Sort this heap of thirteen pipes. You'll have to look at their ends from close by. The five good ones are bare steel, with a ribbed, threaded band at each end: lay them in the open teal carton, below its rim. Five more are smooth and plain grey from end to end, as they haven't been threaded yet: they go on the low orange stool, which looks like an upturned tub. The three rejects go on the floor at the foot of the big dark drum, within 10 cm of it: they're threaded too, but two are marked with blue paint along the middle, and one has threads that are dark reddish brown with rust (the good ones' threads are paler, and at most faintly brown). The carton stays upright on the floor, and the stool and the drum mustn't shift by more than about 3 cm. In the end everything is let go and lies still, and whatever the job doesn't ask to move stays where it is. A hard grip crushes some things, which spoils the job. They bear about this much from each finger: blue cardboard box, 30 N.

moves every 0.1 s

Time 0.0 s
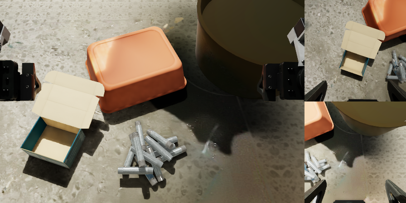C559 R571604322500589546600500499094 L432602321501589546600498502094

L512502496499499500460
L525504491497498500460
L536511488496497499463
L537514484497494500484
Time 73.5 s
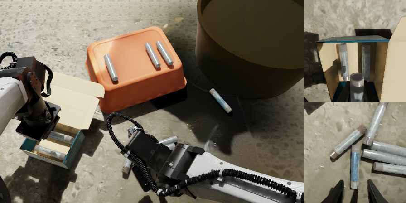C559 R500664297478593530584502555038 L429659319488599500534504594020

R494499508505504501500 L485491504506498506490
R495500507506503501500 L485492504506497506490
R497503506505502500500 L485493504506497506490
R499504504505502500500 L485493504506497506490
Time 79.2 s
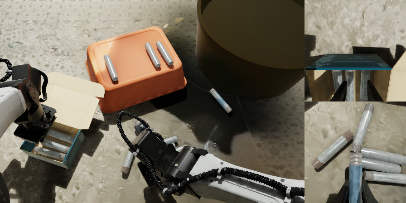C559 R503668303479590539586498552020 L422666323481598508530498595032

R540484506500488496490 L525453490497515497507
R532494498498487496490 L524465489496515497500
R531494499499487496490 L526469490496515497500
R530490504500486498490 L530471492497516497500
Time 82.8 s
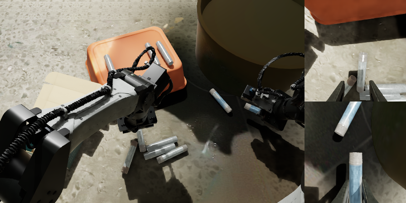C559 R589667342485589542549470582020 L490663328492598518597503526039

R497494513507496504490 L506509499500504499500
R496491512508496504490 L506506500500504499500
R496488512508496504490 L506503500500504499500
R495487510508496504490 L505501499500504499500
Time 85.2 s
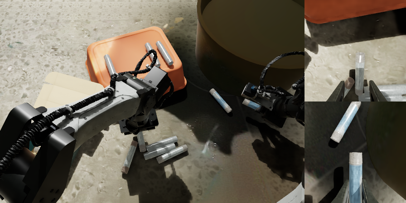C559 R588666345479586547548467581020 L492666328494598518597502522039

R506520505 L505525498
R504526507 L503529497
R500530507 L501524499
R498528506 L502518501
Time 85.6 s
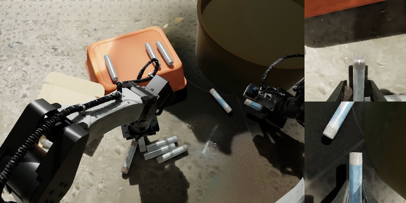C559 R590669347480585549548466581020 L492673327493598517598503521039

R498524505 L502513501
R497522504 L501512500
R496520502 L500509499
R495519501499499503490 L500507498
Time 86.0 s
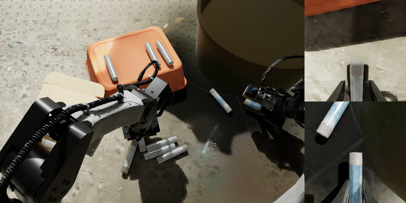C559 R591671348480584550548464580020 L493676328495598518598501521039

R494517500498499503490 L499505498
R494518499498499503490 L499504497
R494518498497499503490 L498504496
R493518498497499503490 L498505496
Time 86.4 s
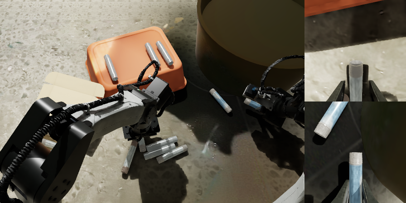C559 R591672349480584550548464580020 L493676328495598519598501521039

R494516497497499503514 L498504497499500500462
R494510497498499502513 L500502499500500500462
R496505497499500501511 L500500500500500500482
R496505496 L500500500500500500481
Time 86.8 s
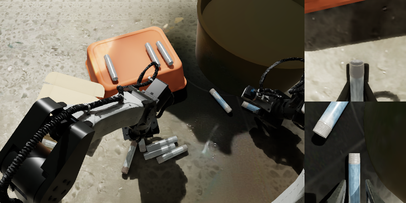C559 R591675349478584549548465580032 L493677328495598518598501521020

R497505496 L500501500500500500481
R499503497
R500494493 L501488502
R501487488498502501500 L503475503501500499490
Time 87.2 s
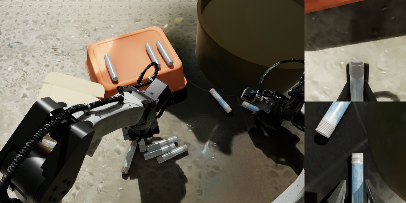C559 R590675348478584549548466581032 L493677328495598518598501521020

R489476483495506502507 L498456504501495499490
R475465480493509501507 L493437505501490498490
R466464478492513502500 L483431502501485499490
R460472479490516503500 L473431497502482499490
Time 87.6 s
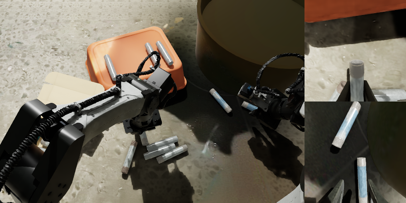C559 R583667345479585548553468578038 L494666329495598518596500527020

R461484478488518504500 L463436493500480501490
R477493480489516503500 L467454492499484502490
R478493481490517502500 L464459492499483502490
R474491481491519502500 L460461489500483501490
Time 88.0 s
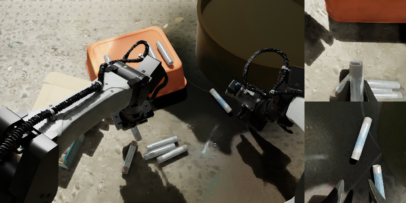C559 R572665340480588543564478574038 L487657327492599515591501541020

R467488481492519502500 L455457489500481501490
R463486482492520502500 L450458488501480500490
R466488482491522502500 L447465486500480500490
R468490482491523501500 L447471484499480501490
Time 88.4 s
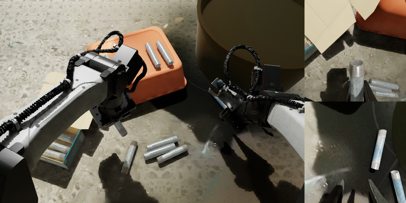C559 R557662336481590539573486567038 L474649326491598515582499558020

R469492480491523501500 L445478481498481501490
R471492479492524500500 L446481480498481502490
R472491480492524500500 L446483480498481501490
R485492484494520498500 L460484483499486501490
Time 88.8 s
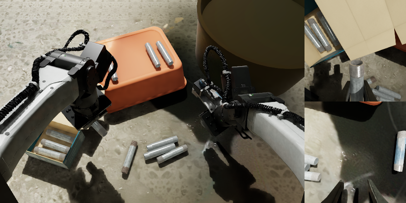C559 R545662332483592535582494557038 L461647324488599512571500571020

R486491485494520498500 L460487482500487501490
R483489487495521497500 L458490482500486501490
R474486487496521498500 L451491481500483502490
R482485492498518498500 L461489486501487501490
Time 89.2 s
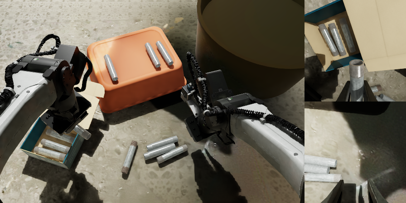C559 R535663326486595528589499547038 L449647320486599508559501581020

R484484495499520497500 L464493487501488502490
R482485494498521497500 L462498486502487502490
R473486492497521497500 L454502486502484502490
R482490495498518496500 L464497491504488502490
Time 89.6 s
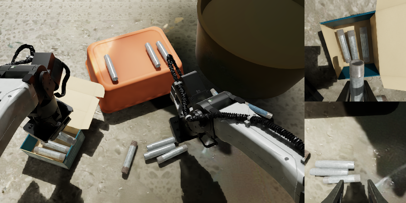C559 R523660322487596527594503533038 L437651315485599502544505590020

R484493493497520495500 L471499497506490502490
R481492492497521495500 L475504499506491502490
R473491491497521495500 L472508498506489502490
R470491490497522496500 L477508499506491502490
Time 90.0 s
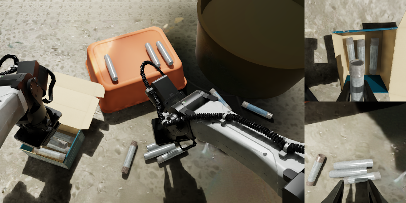C559 R512660319490597523598505519038 L430656313485599501534504594020

R472492490497524495500 L486508502506496502490
R474493490497525495500 L492507504505499502490
R473494490497525494500 L493501505505499502490
R474494489498525494500 L493496505505499502490
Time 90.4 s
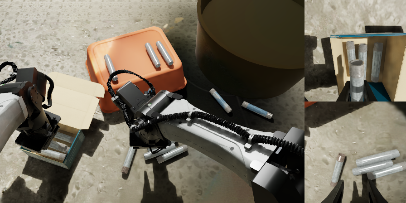C559 R498660314494598518600506501038 L429660313485599503533502594020

R475495489498524493500 L493493503504499502490
R489495493499518493500 L494493501503499502490
R493497496500517493500 L494493500502499502490
R496499496499516493500 L494493500502499502490
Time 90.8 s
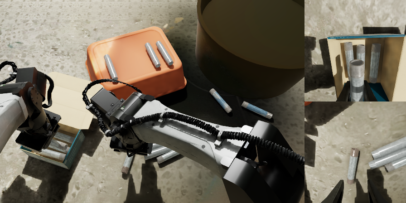C559 R489661311496599514599506485038 L429660314484599504533501594020

R493500497500515493500 L494493500
R493500496500513493500 L494493500
R498498496500511493500 L496493500
R504500499501508493500 L497494500
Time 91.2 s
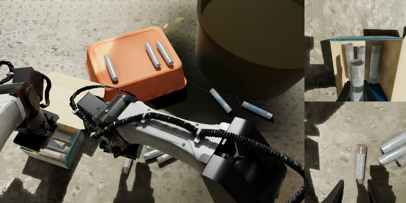C559 R484663309499599512597504474038 L428659314484599506532500595020

R508501500501505494500 L498497500
R509503500502503494500 L499498499
R509505500502502494500
R509508500502501494500
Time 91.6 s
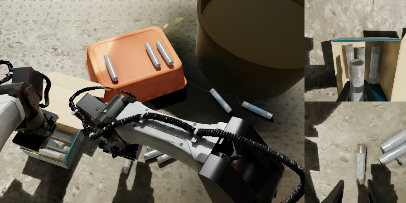C559 R484664309499599512596504472038 L427659314483598506532500595020

R509510500502501494500
R508507501502501494500
R507504502503501495500
R506501503503501495500
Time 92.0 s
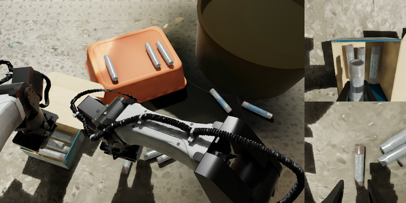C559 R484666309500599511596503471038 L427659314483598506532500595020

R506501502503501495500
R507501502503500495500
R507500502503500495500
R507500502503500495500
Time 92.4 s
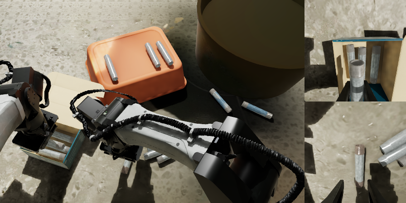C559 R484666309501599512596502471038 L427659314483598505532500595020

R506500502502500496500
R506500501501501496500
R505500500
R504500499
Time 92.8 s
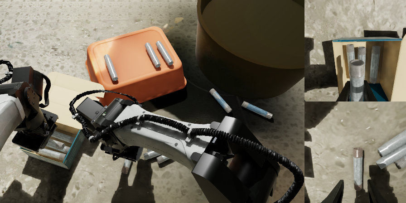C559 R485666310504599514596500471038 L427659314483598506532500595020

R503499498
R501498498
R500498499
hold
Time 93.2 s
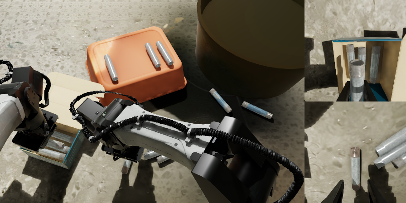C559 R486666309506599513596499471038 L427658314483598506532500595020

R499498500
R498498501
R497498501
R497498501
R498499501
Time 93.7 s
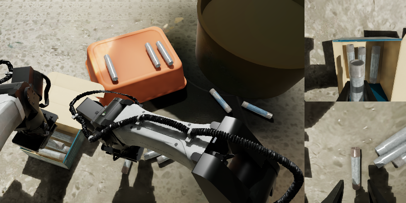C559 R486666309505599513596499471038 L427658314483598506532500595020

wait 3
R500510499500499501500 L497510498500499501490
R500519497501498501500 L494520495
R500527497 L495529495
R499531498 L495535497500498501490
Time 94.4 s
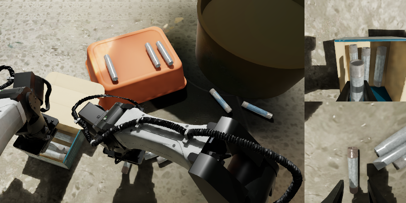C559 R487670308506599513596497471038 L427662311483598504532502595020

R496526502501498502500 L496530502
R495522504502498502500 L496528505
R496517503502498502500 L496526504
R497515502502498502500 L497525502
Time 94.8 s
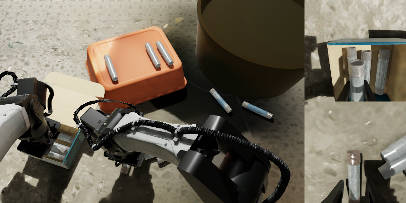C559 R487675308506599513596498471038 L427666312482598506532500595020

R498512501 L497521501
R499509501 L497518500
R499507501 L497516499
R500507501 L497516498
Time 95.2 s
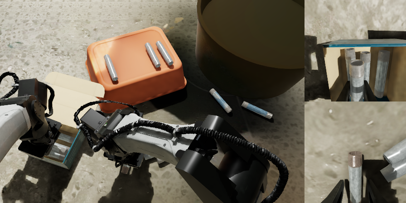C559 R486676309505599513596499471038 L427668313482598507532499595020

R500507500 L497516496
R500507500 L498512497
R500506500501499500462 L498506499499499501514
R499503501501499500462 L499502501500500501508
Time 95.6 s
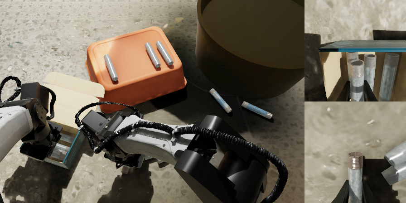C559 R486678308505599514596499472020 L426671312481598505531501595025

R500501501500499500481 L500501500500500501506
R500501501500499500481
R501501501500499500481 L501501497
L501501497
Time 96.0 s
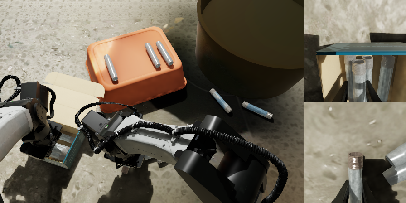C559 R486678309505599514596499473020 L426671313481598506531500595028

L501501497
R499489502500500501490 L501489499500500500500
R498477503501501501490 L500477501
R510470500501503501490 L506466501500504498512
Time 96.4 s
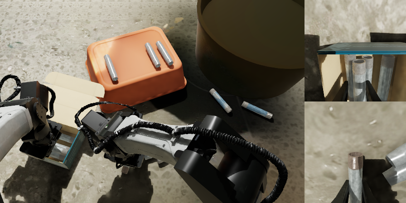C559 R486678308505599514596499473020 L426670313481598505531501595030

R523463497501505500490 L511457502500508497512
R529460495501506500490 L514458500500510497506
R539459496502508502490 L521464497498515496500
R546464501504509503490 L526471494496519496500
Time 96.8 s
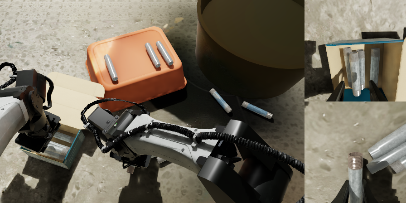C559 R493671307504599515595501470020 L428661315481598506538501593039

R548469502504510503490 L527474493496520496500
R547472503504509503490 L529476494497521495500
R544474504504508504490 L530477495498521495500
R545477503504507504490 L531478496498521495500
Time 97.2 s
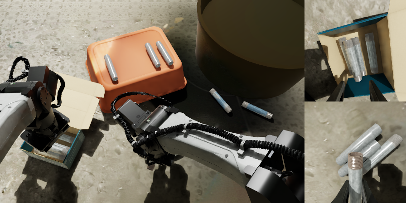C559 R508667308504599516592502461020 L434658314483598504554506584039

R545478505504507504490 L531480496498520495500
R544479507505506504490 L530481497498520495500
R543480508505505504490 L530483497498520495500
R529483506504503504490 L524484497499515495500
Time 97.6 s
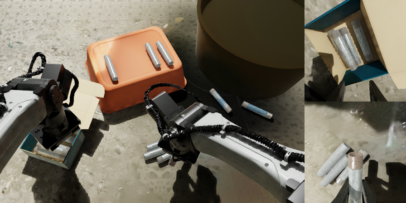C559 R522664310505598517589504454020 L441656314484599504566508574039

R528483507505503505490 L525485497499516495500
R531484507505503505490 L528485497499517494500
R539483508505505506490 L533484498499519494500
R526483508505504506490 L527485498499515494500
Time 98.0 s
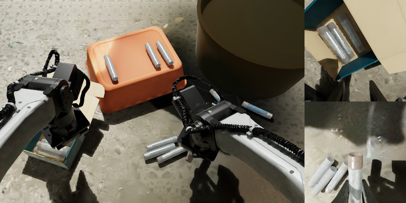C559 R535663312506598519585505448020 L448655314486599506578507563039

R524484508505502507490 L527486497498515494500
R527486507505502507490 L528487496498517494500
R537485509506505508490 L533487496497520494500
R525484509506503507490 L527489497497516494500
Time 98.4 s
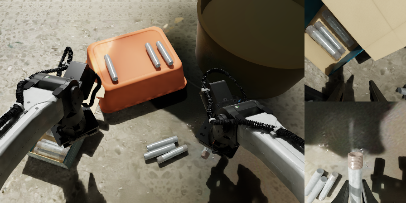C559 R546662313505598518582506443020 L453653314488599507585506552039

R523484511507501507490 L527490497497516495500
R525485513507501507490 L528492496497517495500
R534484516508503507490 L533492495496519495500
R525484514508502506490 L527491496497515495500
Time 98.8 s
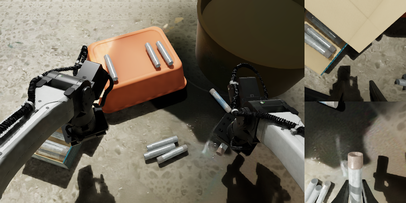C559 R558662315504598518578509438020 L460653315490599508592506538039

R523484516509501506490 L527491497497515495500
R526484520510501506490 L528492496497517494500
R535483523510504506490 L533492496497520494500
R526483523510502505490 L528492495497516495500
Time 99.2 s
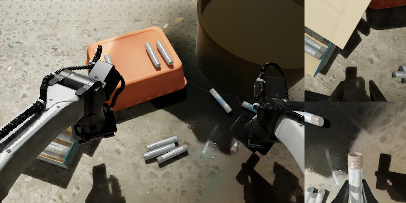C559 R569662317502598519574511433020 L467653315492599508597505525039

R525481526511501505490 L528492496497516495500
R529481528511501505490 L529492497497517495500
R538481530511504505490 L533492496497520494500
R529482527511503504490 L527493496497516494500
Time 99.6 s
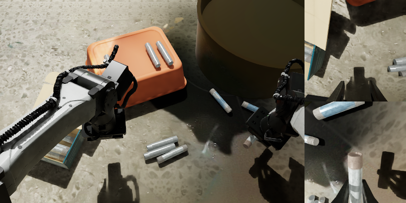C559 R578662320501598520571514430020 L472653315494600508599505512039

R528481527511502504490 L528493496498516494500
R531481528511502505490 L530493497498517494500
R540481530511504505490 L536493498498520494500
R530482525511503503490 L530492498499516494500
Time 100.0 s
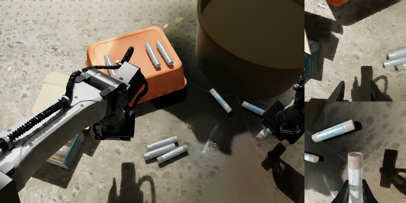C559 R590662325499597522566518427020 L479653315496600507600505496039

R529483525511503503490 L530493498499516494500
R531483528511503504490 L531493499499518494500
R541483532511505504490 L537493500500520493500
R532483526510504503490 L531493500500516493500
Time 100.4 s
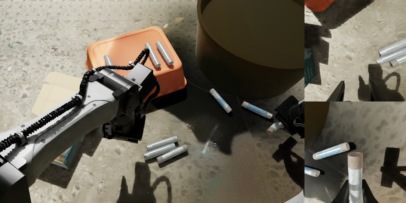C559 R600663330497597525561521424020 L485653315497600507598504482039

R530483525510503503490 L532493500500517493500
R532483527510503504490 L535493502500518492500
R540484531510505505490 L540494502501520492500
R530485523509504504490 L534494501500517492500
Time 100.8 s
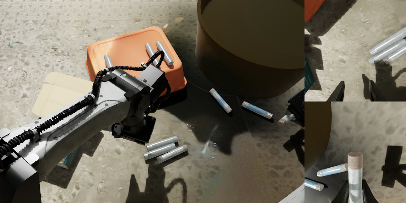C559 R611664337498596528557525422020 L491654315498600507595504468039

R524489525508503504490 L537494501501519492500
R521492530507502504490 L542494501501522491500
R520491531507502504490 L541494501501520491500
R513497521506503504490 L545496500501523491500
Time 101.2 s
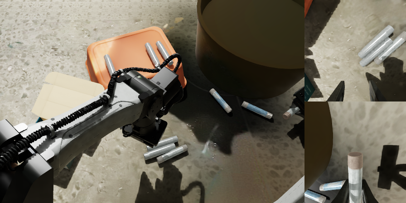C559 R617667344497596529556526421020 L498655315501600507588503453039

R506501512506504504490 L548497501502526491500
R505496509507504503490 L554498501502529491500
R505493509507504503490 L557500500502531491500
R504491509507503503490 L557501500502532490500
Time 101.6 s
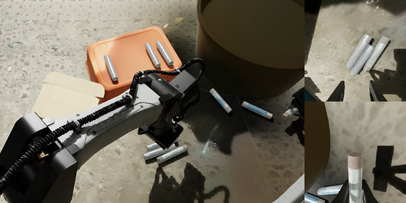C559 R617669345496596529556526421020 L510658316504600507574502432039

R504490508507503503490 L554501499503531490500
R504490508507503503490 L543498499502524491500
R504489508507503503490 L538499501502521491500
R503490507506502502490 L535500504502519492500
